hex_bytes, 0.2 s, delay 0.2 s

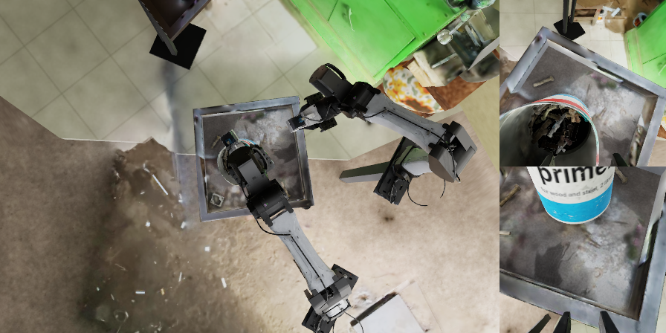R 144 1303 190, -57 78 -26, -44 -2 90, 24. L -11 1214 99, -19 83 53, 82 -16 55, 42. Camera 1426, 0 100 5, 100 0 0

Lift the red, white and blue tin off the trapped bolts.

800800800800800800C307F680083F80280B80A8DC
